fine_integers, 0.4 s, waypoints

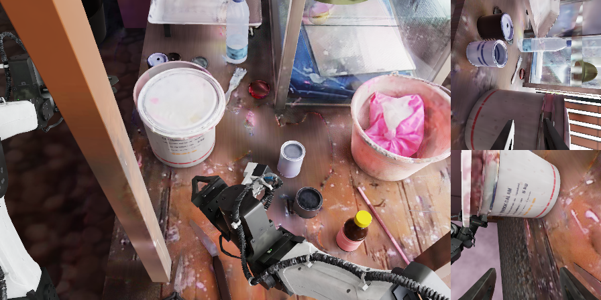R 287 66 139, 62 65 -45, -8 -52 -85, 68. L 493 349 153, 73 -61 -31, 19 -25 95, 31. Camera -65 -57 865, 53 13 -84, 23 -97 0
28655,6620,13907,-20475,4733,-6603,6784,49348,34920,15342,17765,7633,6390,3079

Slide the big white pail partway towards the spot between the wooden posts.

34139,8414,19400,-15246,7743,-7242,6797,57423,27233,11955,16113,5720,4716,2956
